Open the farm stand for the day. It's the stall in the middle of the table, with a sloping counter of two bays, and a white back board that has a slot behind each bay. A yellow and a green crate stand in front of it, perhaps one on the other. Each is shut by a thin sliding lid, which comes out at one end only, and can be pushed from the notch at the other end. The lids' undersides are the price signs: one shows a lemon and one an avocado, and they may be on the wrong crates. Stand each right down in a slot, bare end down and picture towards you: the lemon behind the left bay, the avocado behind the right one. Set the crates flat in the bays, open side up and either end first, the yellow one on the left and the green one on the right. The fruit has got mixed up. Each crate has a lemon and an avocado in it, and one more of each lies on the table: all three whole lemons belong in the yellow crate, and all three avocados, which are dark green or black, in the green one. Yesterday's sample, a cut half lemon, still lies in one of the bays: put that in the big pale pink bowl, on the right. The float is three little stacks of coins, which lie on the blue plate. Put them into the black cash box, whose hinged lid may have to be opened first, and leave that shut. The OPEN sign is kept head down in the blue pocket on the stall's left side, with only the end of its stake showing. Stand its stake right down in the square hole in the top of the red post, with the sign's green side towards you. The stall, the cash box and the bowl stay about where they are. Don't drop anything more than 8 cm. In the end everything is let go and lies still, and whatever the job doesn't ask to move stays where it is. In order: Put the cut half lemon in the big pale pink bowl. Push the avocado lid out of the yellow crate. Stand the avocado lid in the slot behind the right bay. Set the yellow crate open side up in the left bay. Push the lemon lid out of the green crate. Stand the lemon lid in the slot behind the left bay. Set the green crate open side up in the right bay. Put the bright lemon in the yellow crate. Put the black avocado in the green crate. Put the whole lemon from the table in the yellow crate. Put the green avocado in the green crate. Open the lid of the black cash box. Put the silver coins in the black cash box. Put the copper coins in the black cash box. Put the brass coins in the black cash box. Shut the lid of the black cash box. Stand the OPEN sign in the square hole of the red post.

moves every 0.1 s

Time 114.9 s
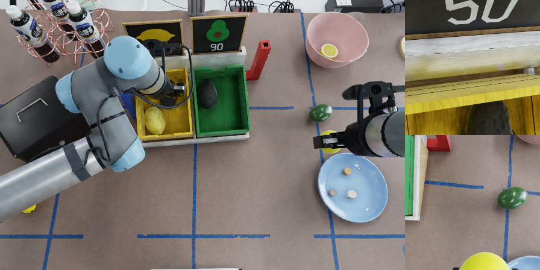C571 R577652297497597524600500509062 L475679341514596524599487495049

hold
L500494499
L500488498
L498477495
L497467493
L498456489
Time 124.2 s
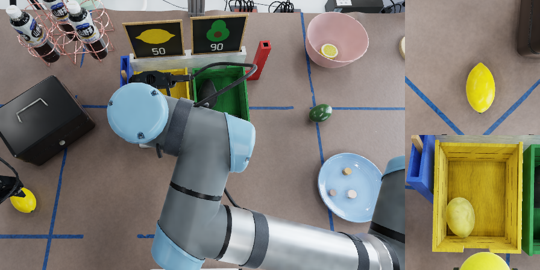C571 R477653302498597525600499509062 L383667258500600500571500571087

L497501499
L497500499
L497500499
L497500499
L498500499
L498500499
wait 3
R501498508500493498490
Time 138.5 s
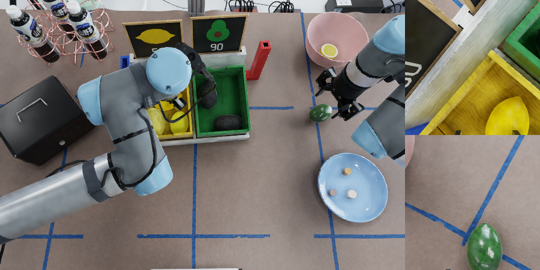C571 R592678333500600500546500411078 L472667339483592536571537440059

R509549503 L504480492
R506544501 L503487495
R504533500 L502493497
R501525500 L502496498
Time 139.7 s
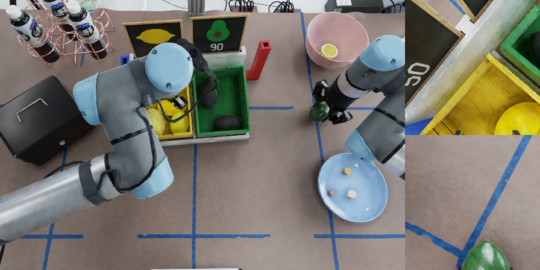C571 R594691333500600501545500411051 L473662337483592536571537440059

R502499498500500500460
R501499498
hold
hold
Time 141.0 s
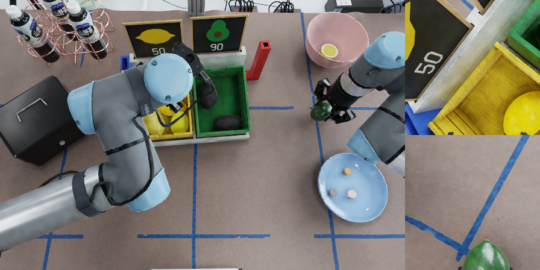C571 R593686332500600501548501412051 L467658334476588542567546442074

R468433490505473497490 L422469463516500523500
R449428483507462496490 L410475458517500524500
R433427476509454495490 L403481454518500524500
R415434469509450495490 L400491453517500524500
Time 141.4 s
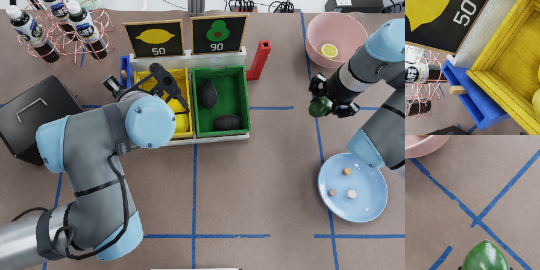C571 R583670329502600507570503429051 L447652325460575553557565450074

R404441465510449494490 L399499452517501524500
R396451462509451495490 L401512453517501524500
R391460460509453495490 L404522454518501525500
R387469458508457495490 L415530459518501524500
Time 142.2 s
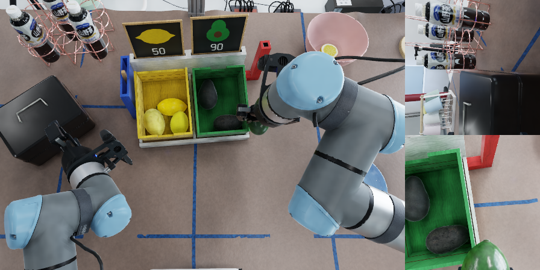C571 R532653310500598522600501494051 L408663306439539569527592471074

R428493472504479498490 L483515492505501507500
R451496481503486499490 L491508496503501504500
R470498489502492499490 L495504498
R483498494501495500490 L497502499
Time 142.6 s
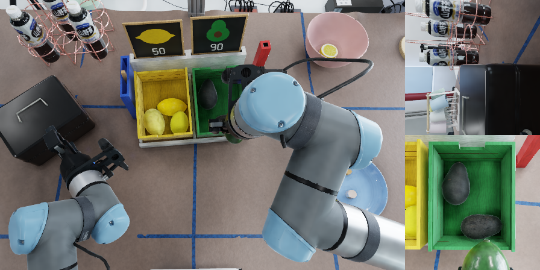C571 R520652305498597524600500507051 L405665304438535571523594474074

R491499497 L498502500
R495499499
R497499500
R498500500
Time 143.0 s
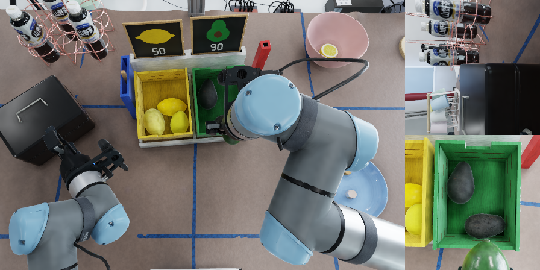C571 R518652305498597524600500509051 L405666304438534571522594474074

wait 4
R499498507501506500490
R499496515502511500490
R499495530505523500490
R500493544507533499490
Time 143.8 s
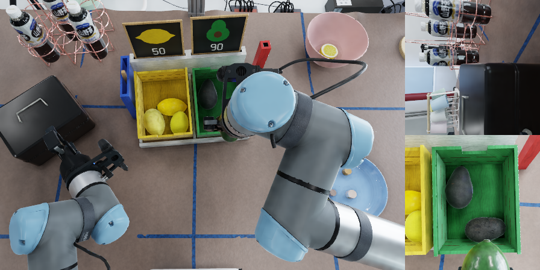C571 R517651307499597526600500501051 L405666304438534571522594474074

R501497557511548499490
R502500565514559499490
R504510565516566500490
R506519562518569500490
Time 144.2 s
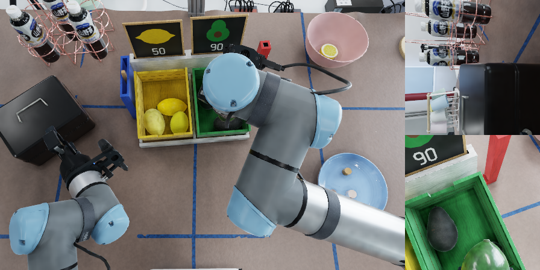C571 R517652322513594532591502458051 L405666304438534571522594474074

R507532554516561500490
R509543546514553500490
R509548537510537500490
R509551530507524500490
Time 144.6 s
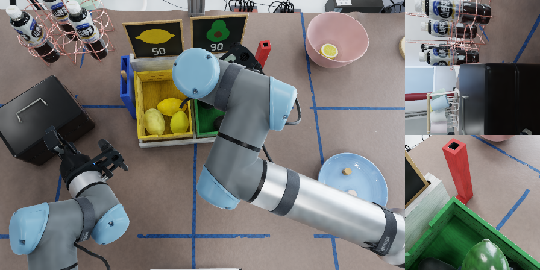C571 R518662333529590533563508423051 L405666304438534571522594474074

R508546523505514500490
R507541518503507500490
R506534514502504500490
R505529510
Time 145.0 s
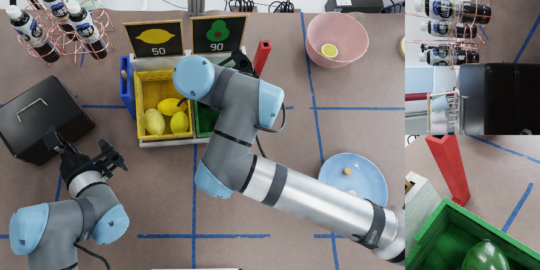C571 R520672337531589533556511418051 L405666304438534571522594474074

R504523507
R503518505
R503512503500500499514
R503507502500500499511
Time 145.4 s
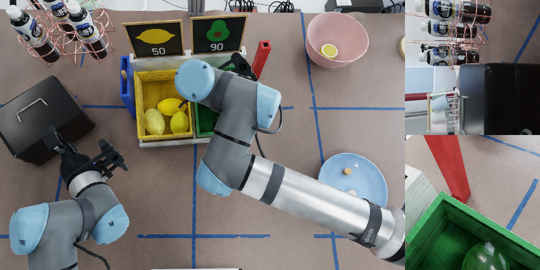C571 R520676339532589533556511418051 L405666304438534571522594474074

R502504501500500499511
R501502501500500500511
R501501501500500500511
hold
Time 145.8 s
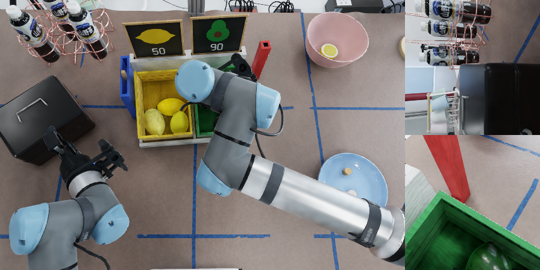C571 R521677339532589533556511418062 L405666304438534571522594474074

hold
hold
R500493498 L498502502
R499487497 L496505504
R499474491499499500500 L492511509
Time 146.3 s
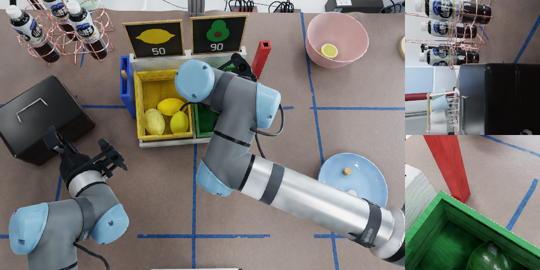C571 R521677339532589533556511418062 L405666305438534571522594474074

R499463486 L489516514
R506455474497493500486 L485520518
R515451464495489500486 L483522520
R533455448492481501486 L483519520
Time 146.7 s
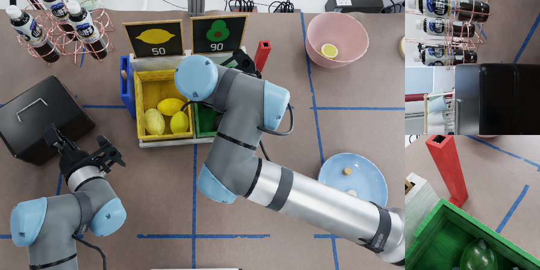C571 R521666333530590533560509420059 L402670309438534571522594474074

R547460435490475501490 L483517519
R563469425488471501493 L486512516
R574476418488469501500 L488508514
R583483417488470501500 L490505510
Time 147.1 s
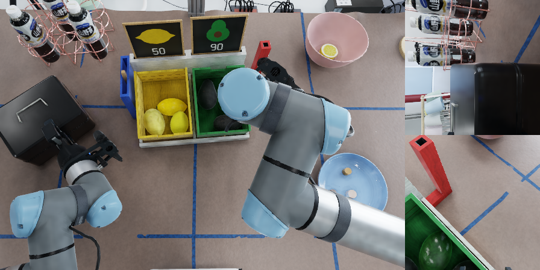C571 R534659317522593530576503435048 L398673313438534571522594474074

R589488416488470502500 L492502508
R592493418488471502500 L495500505
R594496420488471502500 L496497504
R596501423488471502500 L497493503
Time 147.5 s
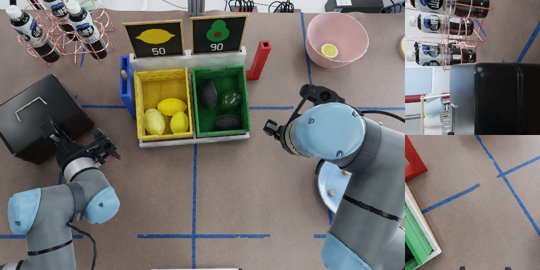C571 R553657300515595526588499453048 L397673314438534571522594474074

R597505425488471502500 L498488502
R597511428488471502500 L498482503499500499500
R598516431488470501500 L497476504
R597525437487468501500 L495469506
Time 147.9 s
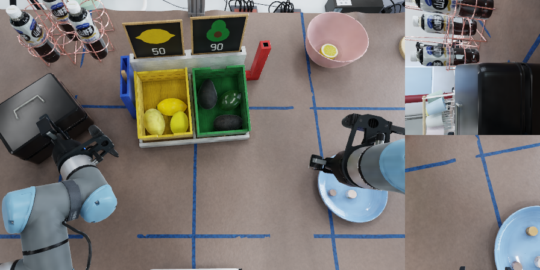C571 R577659282508598519597497476048 L396670315438535571523594474074

R596533443486466501500 L493464508
R589541454486465502500 L487459513495500496500
R583546463486465502500 L482456517492499494500
R568544475488470502500 L475457524485498488500
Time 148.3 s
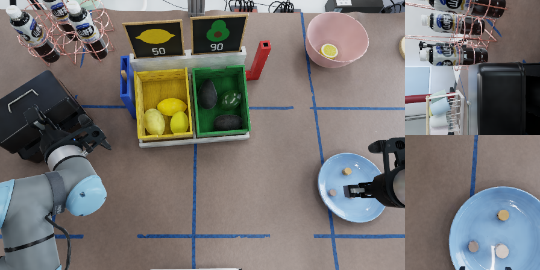C571 R601670268502600508600497508048 L393660318439539569525592471074

R553540484490475502500 L470458529479498483500
R536529491493483501500 L468464534473499477500
R522518496496490501500 L468468537468500472500
R513510498498494500500 L470475538464501468490
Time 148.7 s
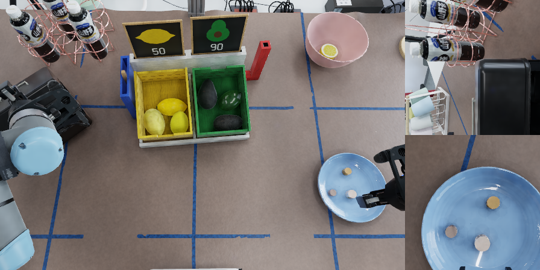C571 R610677266500600501597500524048 L385652325446562557541578454074

R507505499 L471479539462502466490
R504502500 L472482540462503465490
R503501500 L471485542463503465490
R502500500 L469486545465502466500
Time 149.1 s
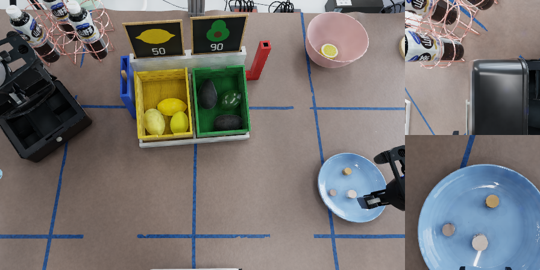C571 R611678265500600501596500526048 L377649334467589532558546433065

L467487547468502468500
L467484545473501472500
L468482542477501476500
L475477534483500481500
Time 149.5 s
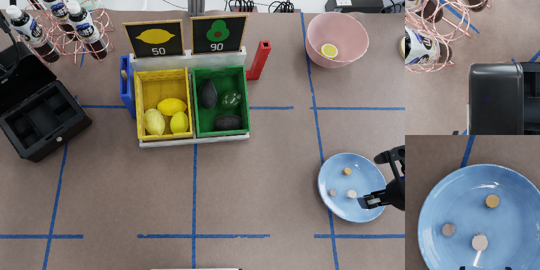C571 R611678265500600501596500527048 L369646345490599509565513425065

L480473527487500486500
L488473518492500491500
L493474511496500495500
L497481506498500497500
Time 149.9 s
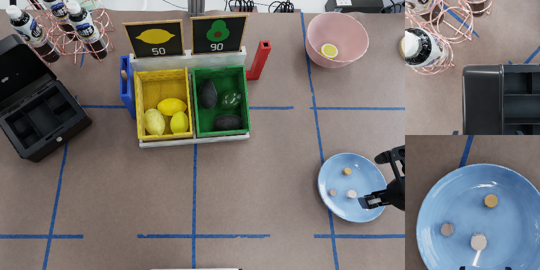C571 R612678265500600501596499526048 L366640350499600501565501424065

L498487503
L499493502
L500496501
L501498501
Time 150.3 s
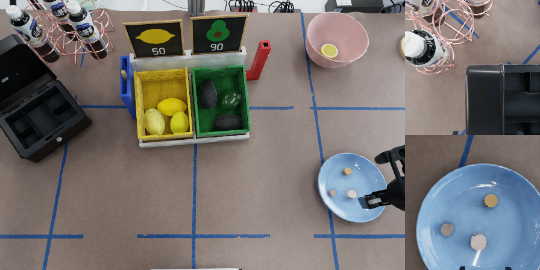C571 R612678265500600501596499526048 L365638350500600500565500424065

hold
hold
hold
R498504503500500500492 L502493492500500501482
R497509506500500500492 L503488484501500501482
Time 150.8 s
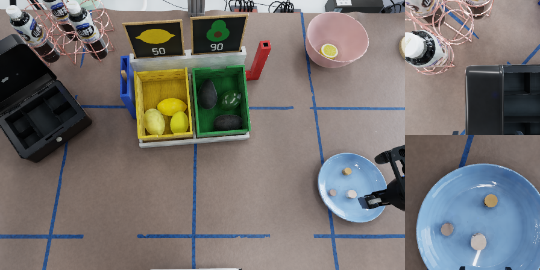C571 R612678265500600501596499526048 L366637350500600500565500424065

R494518510499500501492 L506482466502500502482
R493526513 L508480450502500503490
R492533514 L514490436503500504490
R492538513 L518501426504500504500
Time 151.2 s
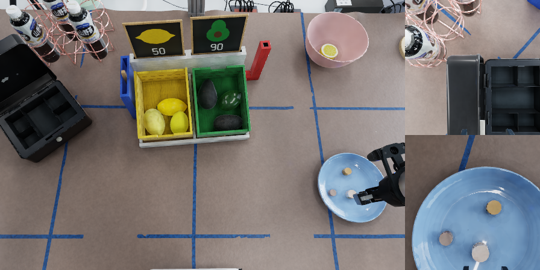C571 R611683268500600500596500526040 L367633342498600502565502424046

R493537510 L521525431504500504500
R495534507 L522546439505500504500
R496526504 L521569458505500504500
R497519502 L518587474504500503500
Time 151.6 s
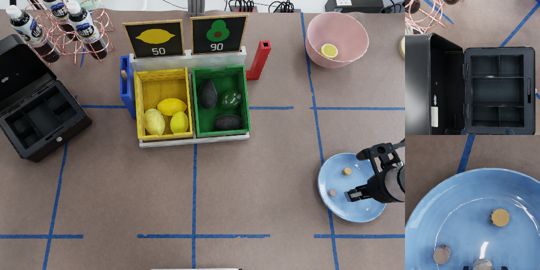C571 R609691270500600500597500526040 L373642326495600506565508424046

R498512501500500500460 L514592488504500503500
R499507500500500500460 L510593497503500502500
R499504500500500500460 L506579501
R499502500 L503565503
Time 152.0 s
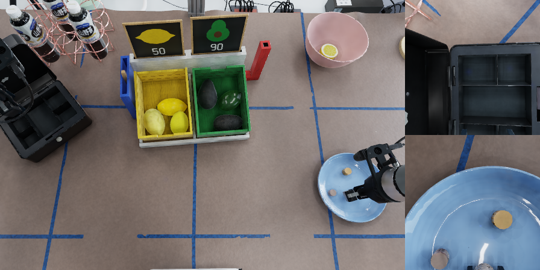C571 R609693270500600500597500526030 L376663324493599509565511425046

R499501500500500500468 L501544502
R499501500500500500471 L500528501
R499501500500500500471 L500515501
R499501500500500500471 L500508500
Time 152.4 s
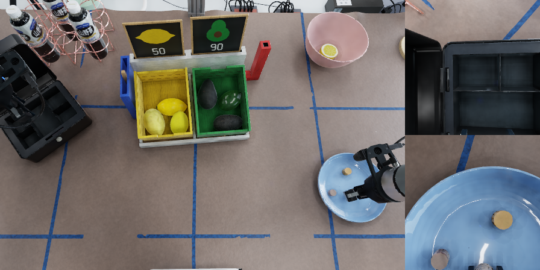C571 R609693270500600500597500526029 L376671325493599509565512425046

L500504500
hold
hold
hold
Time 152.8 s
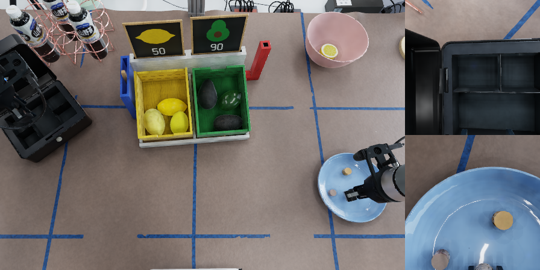C571 R609693270500600500597500526029 L376672325493599509565512425046

hold
hold
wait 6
R500496500
R500492500
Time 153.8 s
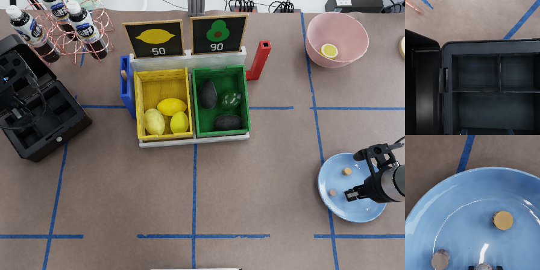C571 R609693270500600500597500526029 L376672325492599509565512425046

R495480500
R491469501
R476459502
R462452503
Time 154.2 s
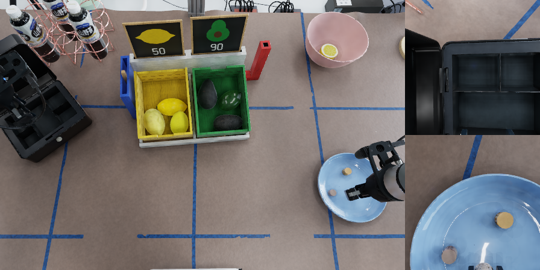C571 R607689271500600500597500526029 L376672325492599509565512425046

R440450505
R421450506
R406456507
R395463506
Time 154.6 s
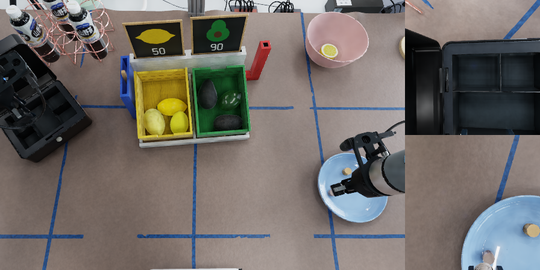C571 R590676272500600500597500526029 L376672325492599509565512425046

R388471506
R384477506
R381483507
R380488507
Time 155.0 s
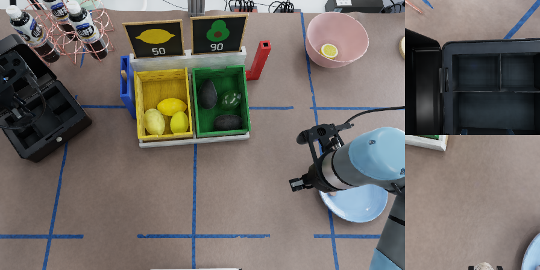C571 R562670274500600500597500526029 L376672325492599509565512425046

R379493507
R378497507
R378501506
R377505506
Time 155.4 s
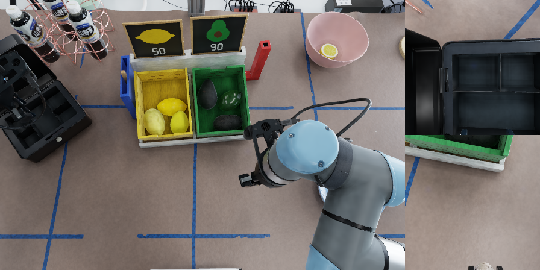C571 R537669276500600500597500526029 L376672325492599509565512425046

R378512506
R379518506
R389526506
R398533505
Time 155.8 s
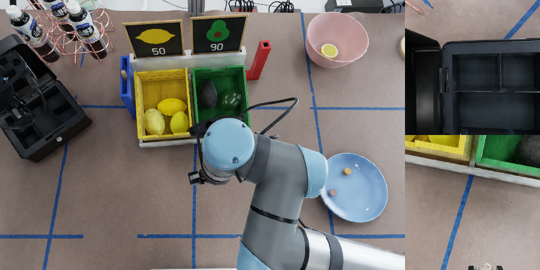C571 R505674278500600500597500526029 L376672325492599509565512425046

R419541503
R437546502
R458546501
R474545500
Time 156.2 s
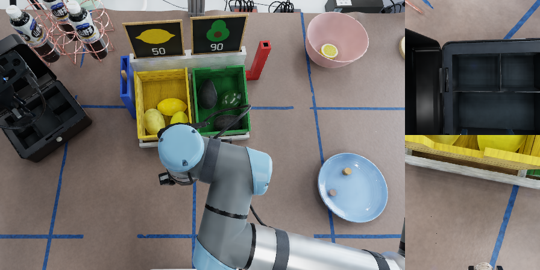C571 R489684279500600500597500526029 L376672325492599509565512425046

R486538499
R493531499
R496523499
R497516499
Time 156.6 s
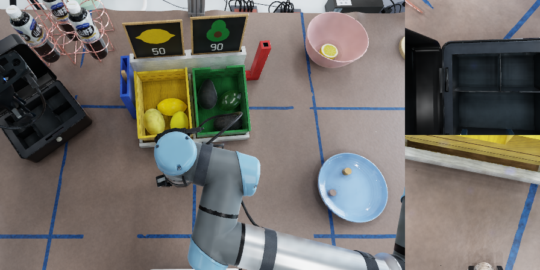C571 R487692279500600500597500526029 L376672325492599509565512425046

R498510499500500500514
R498505499500500500512
R498502499500500500512
R498501499500500500512
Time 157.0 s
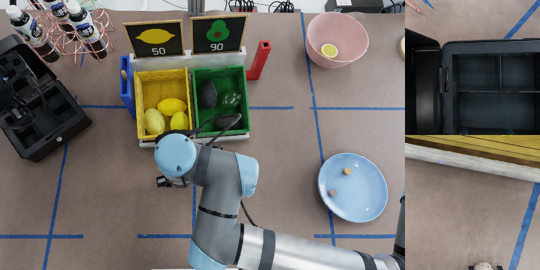C571 R487694279500600500597500526035 L376672325492599509565512425046

R498500500500500500512
R499500500
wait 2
R499495500 L510501496
R499489500 L520501491
R504481499 L539503482
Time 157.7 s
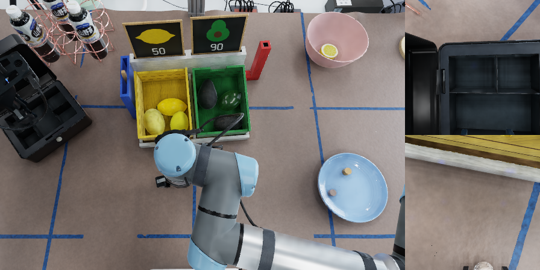C571 R486693278500600500597500526040 L378672324493599509565512425046

R509473499 L555504475499500499500
R527471498500500501507 L574506466
R545472497500500500507 L587507459498500498500
R569478494500500500507 L597508454497499498500
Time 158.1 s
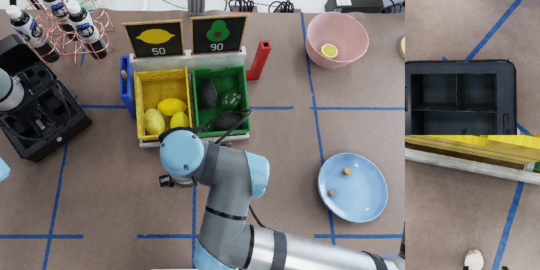C571 R491687278500600500597500526042 L394673317493599508565510424046

R587483492500500500507 L602508451497499498500
R602487491 L604508450497499498500
R611490490 L605508449497500498500
R616492489 L606508449497500498500
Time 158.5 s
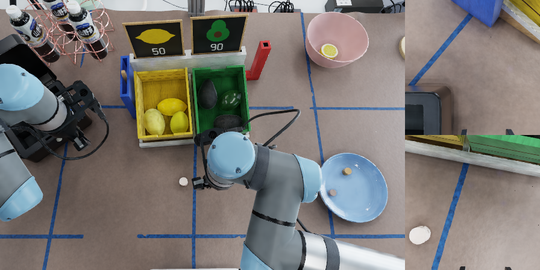C571 R514684276500600500597500526048 L419675305495600505565507425046

R618492488 L606508449498500498500
R618492488 L606508449498500498500
R619492488 L607508448498500498500
R618492488 L606509448498500498500
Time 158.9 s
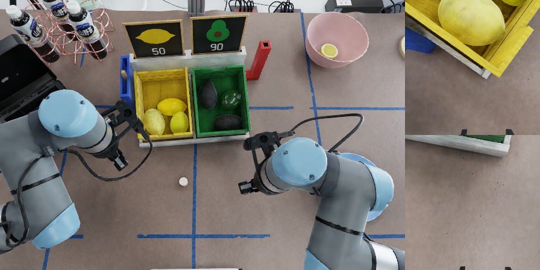C571 R542682273500600500597500526048 L445677293497600503565504424046

R618492488 L606509448497499498500
R618492488 L599508451497499498500
R618492488 L592507455497499498500
R611492488 L576506463
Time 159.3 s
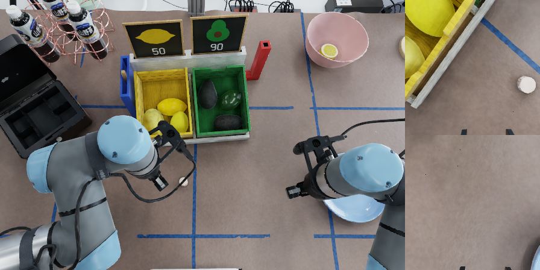C571 R571681271500600500597500526048 L469679281499600501566501425046

R603492488 L561505470
R584492490 L540503480
R568493491 L524502488
R545495494 L513501493
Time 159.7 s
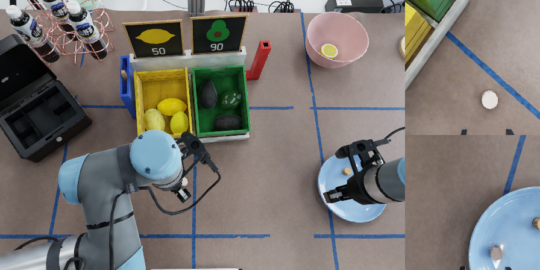C571 R591680268500600500597500526048 L480680275500600500566500425046

R528497496 L506501497
R515498498 L503501499
R507499499
R504499500
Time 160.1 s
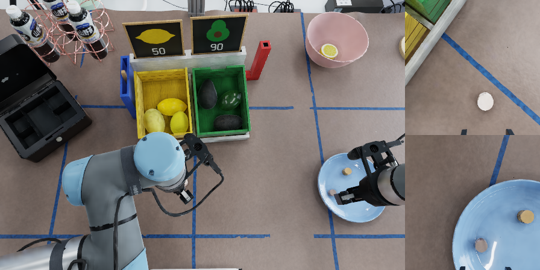C571 R597679267500600500597500526048 L482680275500600500566500425046

R502499500
hold
hold
hold
R500500501500508500487 L502503502
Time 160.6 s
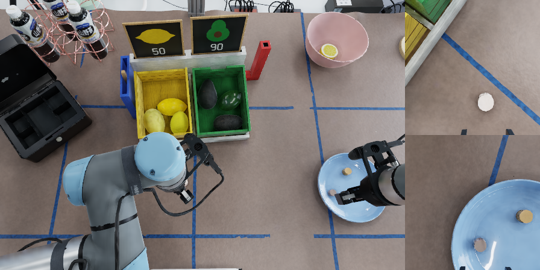C571 R598679268500600500597500526048 L482680275499600500566500425046

R500501501500517500487 L506507504
R499502503500533500487 L510515507
R498504505500547500490 L515523510
R498506506500562500494 L515530510
